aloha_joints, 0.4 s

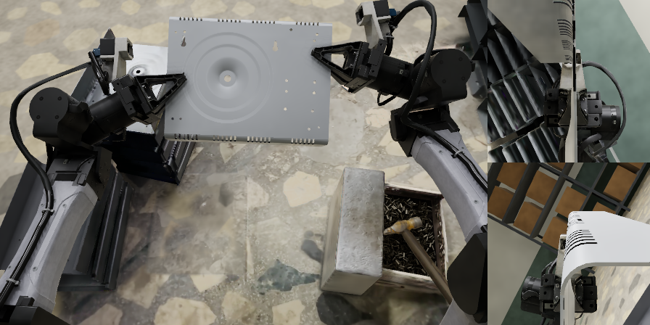R joints 10 111 97 43 -64 92, 458 -75 443, 21 95 22, 46 10 -88, 3. L joints -1 87 77 27 61 -78, 407 158 441, 46 -88 14, -46 -10 88, 3. Camera 21 -2 862, 48 9 -87, 5 -100 -8
[-0.015, 1.522, 1.340, 0.472, 1.066, -1.356, 0.03, 0.172, 1.936, 1.698, 0.750, -1.114, 1.604, 0.03]

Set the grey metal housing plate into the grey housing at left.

[-0.015, 1.517, 1.337, 0.473, 1.054, -1.356, 0.00, 0.174, 1.929, 1.698, 0.739, -1.112, 1.589, 0.43]
